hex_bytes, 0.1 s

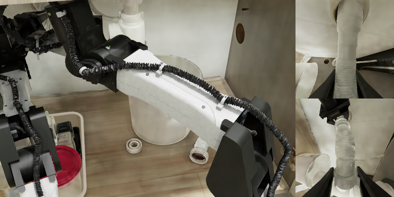R -131 349 626, -12 25 96, 1 -97 25, 52. L -252 398 794, 54 -15 83, -23 -97 -2, 40. Camera 772, 0 65 76, 100 0 0

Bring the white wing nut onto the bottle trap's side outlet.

8027FE804800800800DA880E8038098077F3804FFF
